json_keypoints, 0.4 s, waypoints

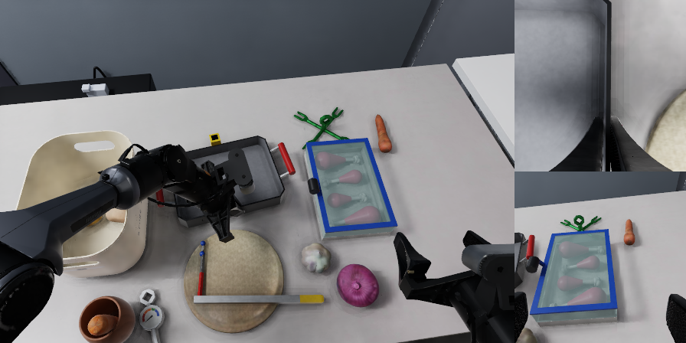R 189 -302 190, 91 -3 -40, -8 -99 -11, 100. L 359 -30 28, 6 -48 -88, -99 -14 1, 3. Camera 60 -30 639, 53 -7 -85, -14 -99 0
{"right": {"points": [79.6, -298.7, 238.2, 193.9, -242.6, 196.1, 184.7, -361.4, 183.5]}, "left": {"points": [351.5, 27.4, 133.2, 347.1, -31.6, 28.1, 370.0, -28.2, 27.8]}}

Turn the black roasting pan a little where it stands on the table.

{"right": {"points": [103.8, -280.2, 240.5, 188.2, -210.4, 163.1, 190.0, -329.5, 150.3]}, "left": {"points": [355.7, 3.0, 143.0, 368.5, -56.0, 38.8, 387.1, -48.7, 38.9]}}
